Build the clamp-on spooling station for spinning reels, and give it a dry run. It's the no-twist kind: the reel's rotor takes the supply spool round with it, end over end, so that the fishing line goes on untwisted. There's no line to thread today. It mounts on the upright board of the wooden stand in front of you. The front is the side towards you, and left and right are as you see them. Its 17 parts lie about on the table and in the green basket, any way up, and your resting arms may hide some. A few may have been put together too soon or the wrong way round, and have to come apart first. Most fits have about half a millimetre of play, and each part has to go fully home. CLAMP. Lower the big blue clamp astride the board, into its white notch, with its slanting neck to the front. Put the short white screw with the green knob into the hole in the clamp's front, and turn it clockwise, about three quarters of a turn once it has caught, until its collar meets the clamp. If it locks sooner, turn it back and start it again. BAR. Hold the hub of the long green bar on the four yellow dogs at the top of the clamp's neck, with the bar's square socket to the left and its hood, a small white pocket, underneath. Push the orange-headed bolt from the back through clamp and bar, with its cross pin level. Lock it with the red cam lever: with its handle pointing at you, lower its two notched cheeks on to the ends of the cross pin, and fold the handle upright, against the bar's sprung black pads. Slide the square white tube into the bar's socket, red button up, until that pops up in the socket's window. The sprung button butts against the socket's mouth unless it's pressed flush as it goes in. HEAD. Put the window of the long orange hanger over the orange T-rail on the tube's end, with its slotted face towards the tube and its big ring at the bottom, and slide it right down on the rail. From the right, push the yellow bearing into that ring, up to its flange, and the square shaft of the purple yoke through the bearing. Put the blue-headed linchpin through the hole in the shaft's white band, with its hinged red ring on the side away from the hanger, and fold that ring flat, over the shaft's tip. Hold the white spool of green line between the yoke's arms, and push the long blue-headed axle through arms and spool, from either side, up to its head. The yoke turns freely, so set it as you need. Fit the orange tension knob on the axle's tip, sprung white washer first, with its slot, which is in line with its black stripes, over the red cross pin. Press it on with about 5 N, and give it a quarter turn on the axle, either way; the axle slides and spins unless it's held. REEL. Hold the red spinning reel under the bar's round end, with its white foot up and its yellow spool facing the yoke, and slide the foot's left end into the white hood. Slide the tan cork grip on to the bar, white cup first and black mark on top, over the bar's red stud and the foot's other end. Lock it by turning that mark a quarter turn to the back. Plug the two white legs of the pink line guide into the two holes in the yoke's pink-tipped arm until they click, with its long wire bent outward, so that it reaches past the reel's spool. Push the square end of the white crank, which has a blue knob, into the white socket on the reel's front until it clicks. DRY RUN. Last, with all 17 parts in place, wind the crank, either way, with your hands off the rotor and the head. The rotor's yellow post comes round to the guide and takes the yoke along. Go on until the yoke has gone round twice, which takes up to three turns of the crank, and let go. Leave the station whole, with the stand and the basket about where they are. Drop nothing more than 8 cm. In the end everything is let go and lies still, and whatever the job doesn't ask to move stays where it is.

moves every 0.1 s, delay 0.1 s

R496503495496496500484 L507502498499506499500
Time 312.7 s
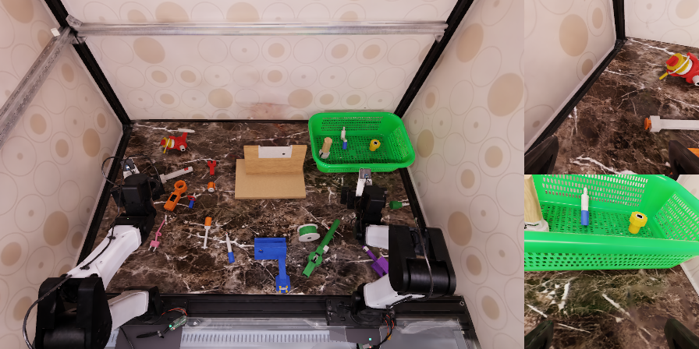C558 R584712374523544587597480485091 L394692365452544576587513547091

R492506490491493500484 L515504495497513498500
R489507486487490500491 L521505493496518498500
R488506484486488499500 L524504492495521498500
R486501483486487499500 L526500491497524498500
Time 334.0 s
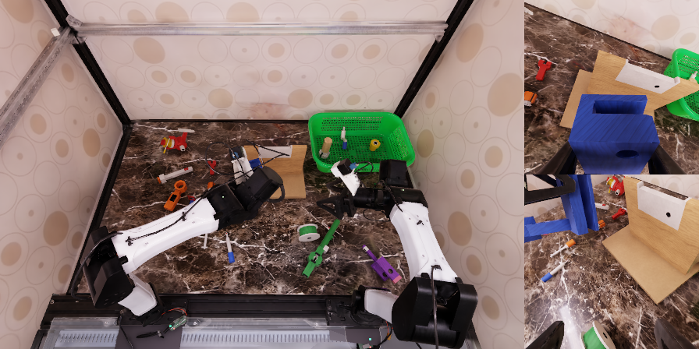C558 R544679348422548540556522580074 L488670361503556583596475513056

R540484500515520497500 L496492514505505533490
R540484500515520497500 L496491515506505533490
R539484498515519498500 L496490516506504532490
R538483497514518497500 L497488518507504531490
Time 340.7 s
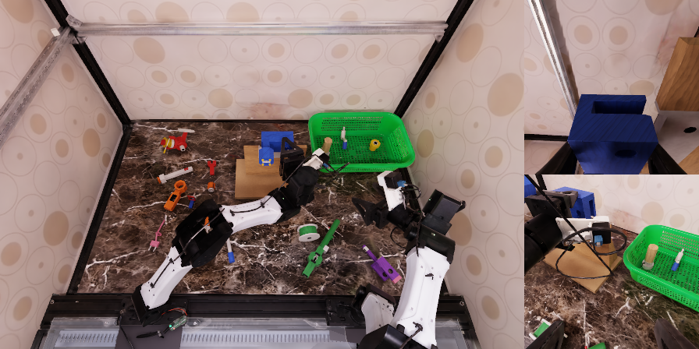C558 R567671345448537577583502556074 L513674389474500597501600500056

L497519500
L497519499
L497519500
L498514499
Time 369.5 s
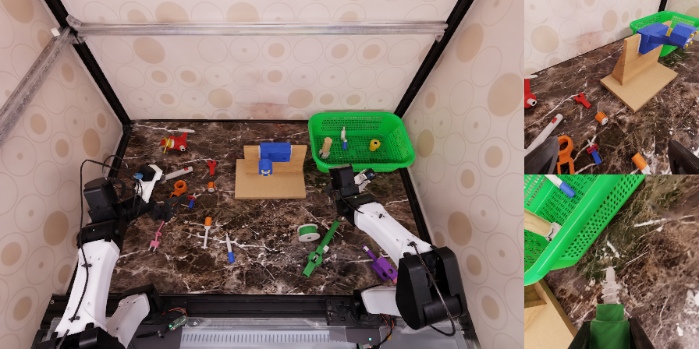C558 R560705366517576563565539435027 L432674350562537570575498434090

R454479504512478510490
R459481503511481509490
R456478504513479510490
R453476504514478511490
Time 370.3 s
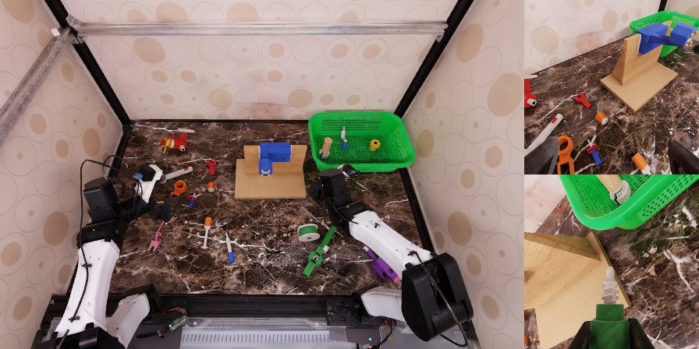C558 R540701366487568572574555462027 L432674350562537570575498434090

R454476500512478510490
R451476500513477511490
R458478500512480509490
R457478502512479509490
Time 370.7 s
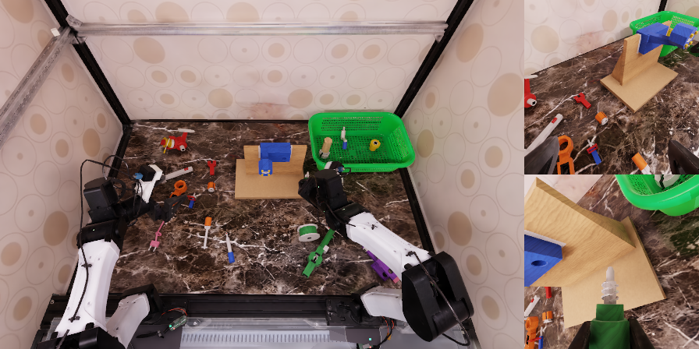C558 R529697367471561574575563477027 L432674350562537570575498434090

R458478503511480508490
R459478503511481508490
R461476506511482508490
R466472511511484508490
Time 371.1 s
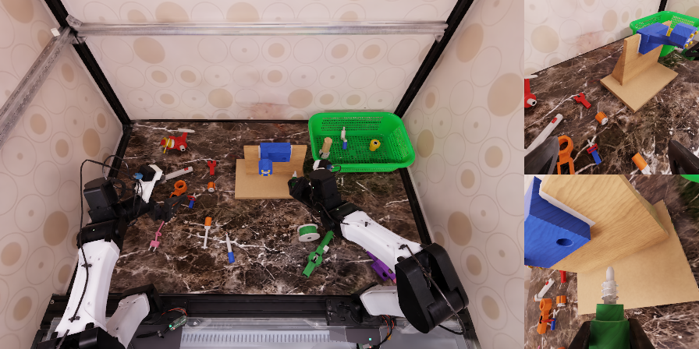C558 R521697367459558571574566489027 L432674350562537570575498434090

R470471512511487507490
R478475512510490506490
R485479510509492505490
R489482509508493504490
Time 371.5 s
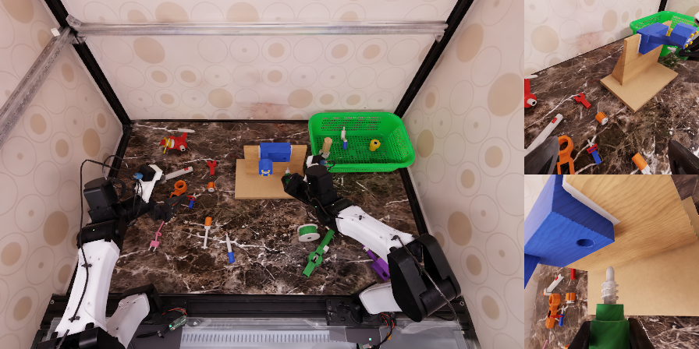C558 R516696370453555569572569494027 L432674350562537570575498434090

R491482510507494504490
R492481511507494504490
R494481512507495503490
R494481511507495503490
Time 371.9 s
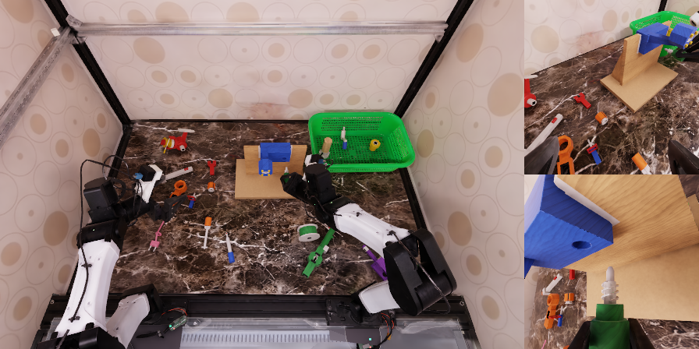C558 R516698372453556568572569494027 L432674350562537570575498434090

R492481507507495503490
R492481505507494503490
R492481504507494503490
R491481504507494504490
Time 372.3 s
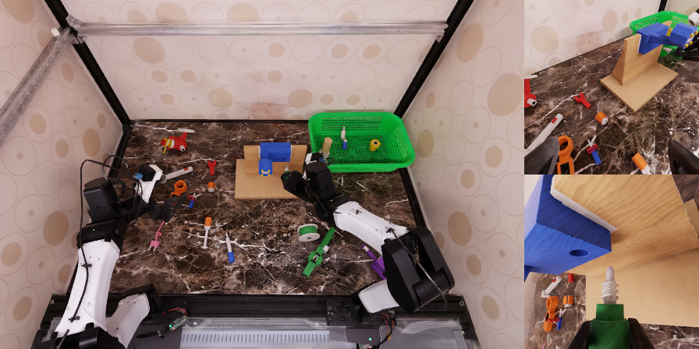C558 R516698373453556569573568494027 L432674350562537570575498434090

R492481504507494504490
R492482504507495503490
R495486503505497502490
R496490502504498502490
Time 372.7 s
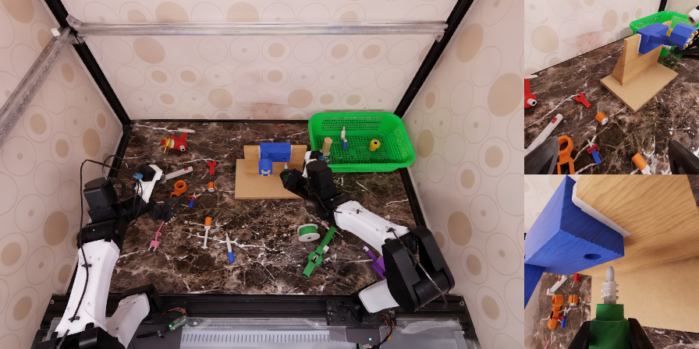C558 R515695374450552569572570499027 L432674350562537570575498434090

R498494500
R500497499
hold
R501500499
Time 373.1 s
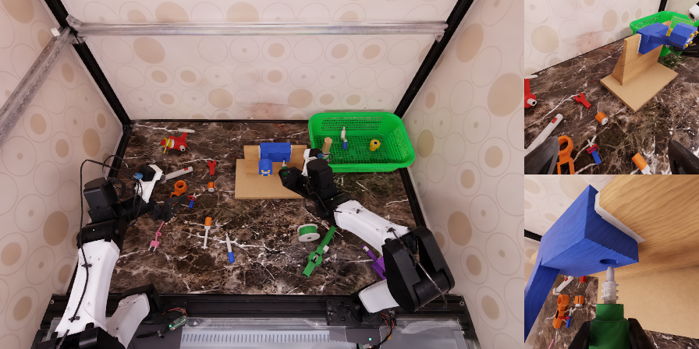C558 R514693374448549569570571502027 L432674350562537570575498434090

R502501499
R502501499
R502501498
R501501498
R501501498
R501503498
R501504498
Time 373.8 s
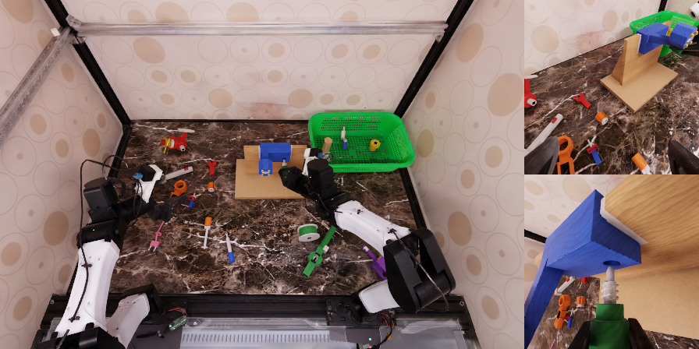C558 R514692374448549570570571503027 L432674350562537570575498434090

R500504498
R500503499
hold
hold
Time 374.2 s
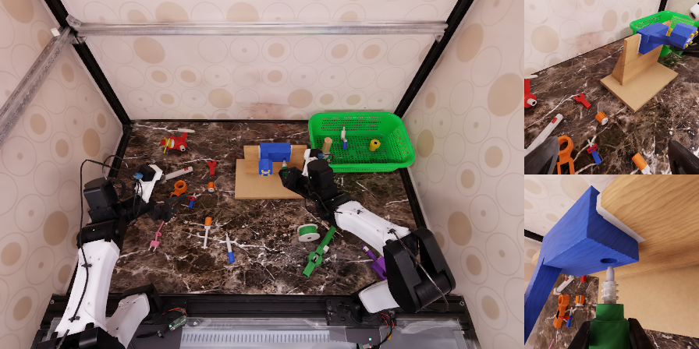C558 R514693374448549570570571503028 L432674350562537570575498434090

R500501501498501501490
R500500502497501502490
R499500503497501502490
R500500504497501502490
R499499505
R499499507
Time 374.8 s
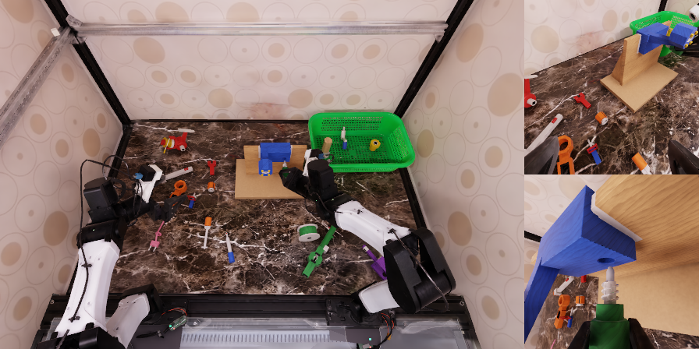C558 R514693374448550569569572501028 L432674350562537570575498434090

R498499508
R498499509
R498500509500500499490
R498501508
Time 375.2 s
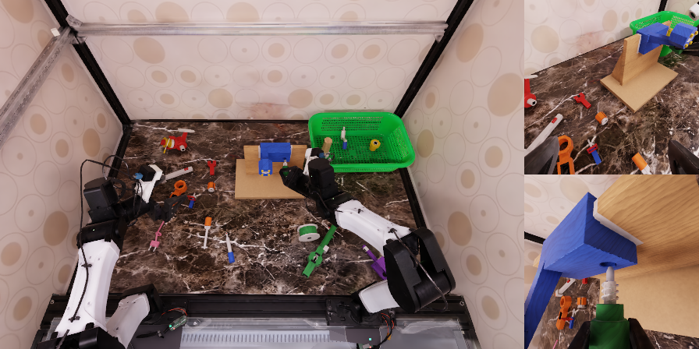C558 R514692375448549570569572501028 L432674350562537570575498434090

R498501507
R498501507
R498501507
R498501507
R499501505
